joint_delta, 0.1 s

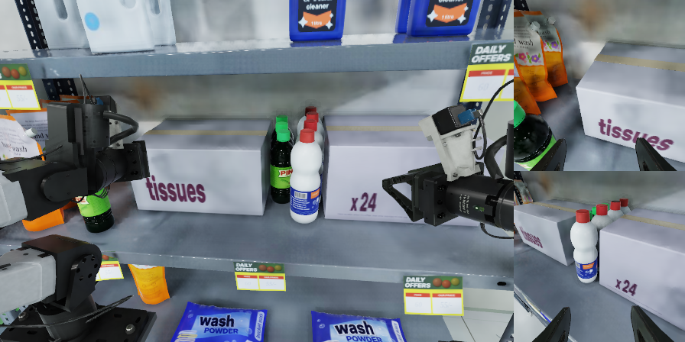R joints 40 6 11 -17 6 1, 190 -174 185, 81 54 -22, 56 -83 1, 56. L joints -12 21 13 -9 -27 -8, 250 332 190, 93 25 -25, 26 -96 0, 64. Camera -250 -13 410, 89 15 -43, 14 -99 -4

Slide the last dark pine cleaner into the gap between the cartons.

R502498510495490500501 L584455494475574529501
